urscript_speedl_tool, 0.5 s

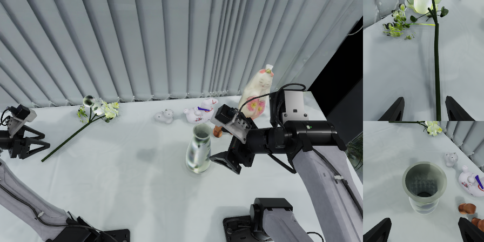R 101 513 288, -68 66 32, 42 -1 91, 92. L -453 637 367, 66 66 37, 64 -22 -74, 58. Camera 688, 0 82 57, 100 0 0

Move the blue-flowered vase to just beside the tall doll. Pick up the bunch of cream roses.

speedl(in_tool([0.001, 0.001, 0.007, -0.01, 0.00, 0.01]), a=5) # right
rq_move(0) # right
speedl(in_tool([0.002, 0.004, 0.013, 0.00, 0.00, -0.01]), a=5) # left
rq_move(98) # left
